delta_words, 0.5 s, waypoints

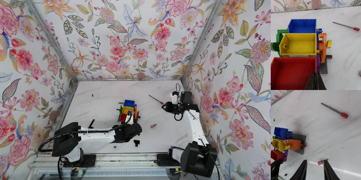R 213 713 422, -44 75 50, 86 50 1, 31. L -32 776 360, 13 53 84, 99 1 -16, 3. Camera 901, 0 77 64, 100 0 0

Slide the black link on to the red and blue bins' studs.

R open 1 L left 1 up 13 near 6 tipaway 0 open 12
